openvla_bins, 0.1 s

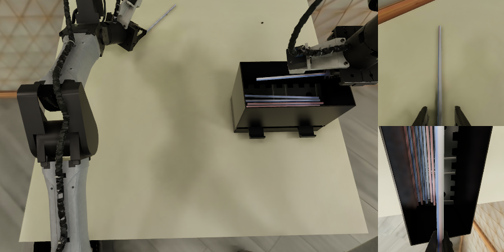R 277 -102 523, -2 19 98, -2 -98 19, 6. L -147 -283 783, 49 -36 79, 79 56 -23, 30. Camera 654, 2 -38 -92

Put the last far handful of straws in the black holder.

128 128 128 128 128 128 8 128 128 130 129 128 128 85
